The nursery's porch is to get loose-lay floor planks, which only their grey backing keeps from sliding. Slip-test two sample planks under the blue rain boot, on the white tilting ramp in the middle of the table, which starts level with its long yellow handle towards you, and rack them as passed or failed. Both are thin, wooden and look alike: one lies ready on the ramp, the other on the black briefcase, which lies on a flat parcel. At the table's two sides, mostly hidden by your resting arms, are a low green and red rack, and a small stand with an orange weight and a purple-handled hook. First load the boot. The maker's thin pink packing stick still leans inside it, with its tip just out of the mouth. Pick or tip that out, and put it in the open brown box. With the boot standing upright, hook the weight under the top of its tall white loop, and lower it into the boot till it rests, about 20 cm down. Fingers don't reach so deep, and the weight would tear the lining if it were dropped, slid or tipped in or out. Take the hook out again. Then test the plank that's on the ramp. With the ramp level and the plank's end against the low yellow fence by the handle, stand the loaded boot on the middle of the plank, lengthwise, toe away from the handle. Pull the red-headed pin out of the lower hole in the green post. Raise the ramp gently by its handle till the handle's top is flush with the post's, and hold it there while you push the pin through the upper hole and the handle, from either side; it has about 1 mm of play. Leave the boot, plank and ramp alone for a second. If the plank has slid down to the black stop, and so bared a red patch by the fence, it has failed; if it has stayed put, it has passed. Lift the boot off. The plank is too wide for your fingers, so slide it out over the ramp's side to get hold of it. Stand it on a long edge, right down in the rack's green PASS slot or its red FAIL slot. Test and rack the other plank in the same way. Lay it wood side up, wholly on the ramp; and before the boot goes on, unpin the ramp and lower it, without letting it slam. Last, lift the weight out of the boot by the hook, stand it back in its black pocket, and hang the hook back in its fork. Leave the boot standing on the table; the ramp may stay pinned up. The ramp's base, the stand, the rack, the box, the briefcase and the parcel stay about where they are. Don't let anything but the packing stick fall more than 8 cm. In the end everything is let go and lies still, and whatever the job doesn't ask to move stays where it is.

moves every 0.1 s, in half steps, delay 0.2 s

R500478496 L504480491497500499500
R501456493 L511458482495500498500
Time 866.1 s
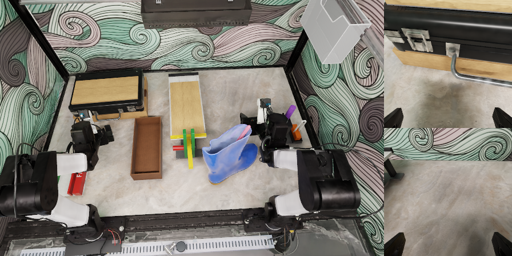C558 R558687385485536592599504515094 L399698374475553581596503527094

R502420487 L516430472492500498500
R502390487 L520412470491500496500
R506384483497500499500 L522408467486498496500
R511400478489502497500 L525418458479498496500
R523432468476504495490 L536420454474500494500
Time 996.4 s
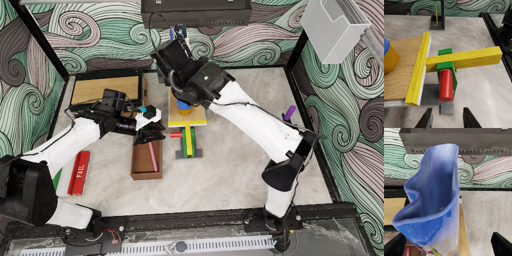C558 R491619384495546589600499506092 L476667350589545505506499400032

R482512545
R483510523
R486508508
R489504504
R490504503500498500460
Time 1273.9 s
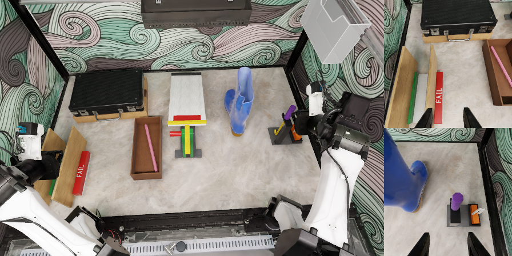C558 R583649356496565576600499506041 L400647324497566575600501503033

R498492497
R499496498
hold
hold
hold
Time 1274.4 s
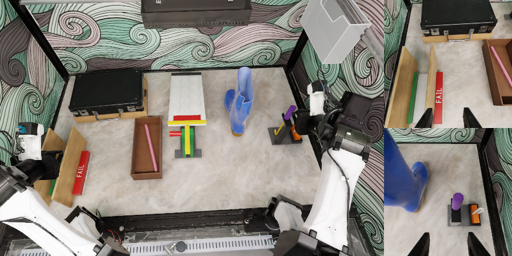C558 R583647355496564577600500506041 L400647324497566575600501503033

hold
hold
hold
hold
hold
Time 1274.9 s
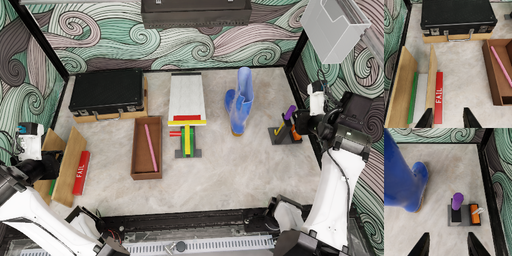C558 R583647355496564577600500506041 L400647324497566575600501503033

hold
hold
hold
hold
hold
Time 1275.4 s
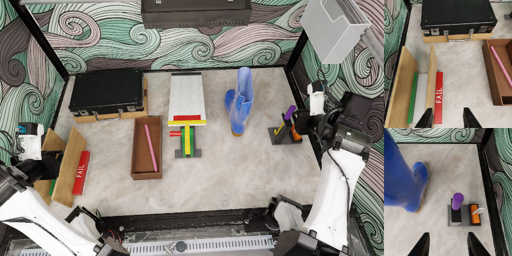C558 R583647355496564577600500506041 L400647324497566575600501503033

done
